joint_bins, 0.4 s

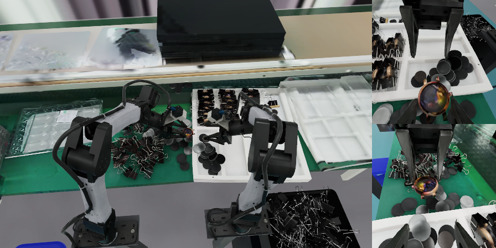R joints -13 100 59 -50 -64 -92, 316 -148 131, 21 88 -44, 98 -22 3, 54. L joints -22 112 77 -36 59 67, 325 -56 134, -16 -86 -49, -98 17 2, 40. Camera -143 -45 877, 56 -3 -83, -7 -100 -2

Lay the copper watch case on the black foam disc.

137 127 126 143 128 142 149 128 128 128 128 128 128 97
